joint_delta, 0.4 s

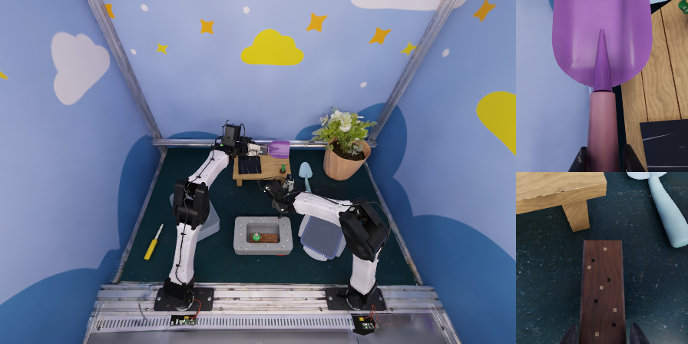R joints 42 110 74 -31 33 50, 378 -84 69, 60 -20 -77, -27 -96 3, 34. L joints -17 132 120 -22 25 85, 585 51 188, 59 -62 -52, -62 7 -78, 23. Camera -121 65 880, 63 -2 -78, -1 -100 2

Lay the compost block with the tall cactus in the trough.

R489429420628446340496 L497534491529490486489
